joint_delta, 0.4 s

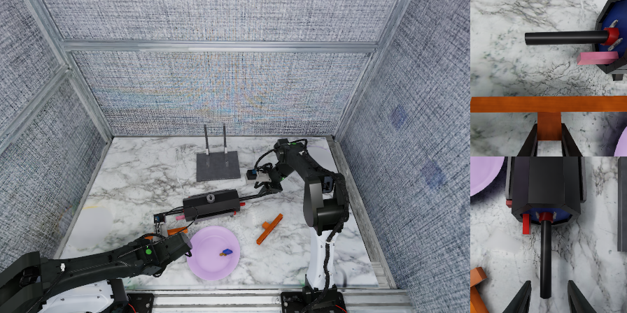R joints 8 121 96 -67 -36 -95, 378 -152 84, -10 58 -81, 98 20 2, 39. L joints -59 68 28 -36 -37 -65, 191 185 52, 63 13 -76, 19 -98 -1, 22. Camera -126 -51 887, 65 -1 -76, -1 -100 1

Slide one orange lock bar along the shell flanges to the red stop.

R505510500494507501499 L501489511493469502478
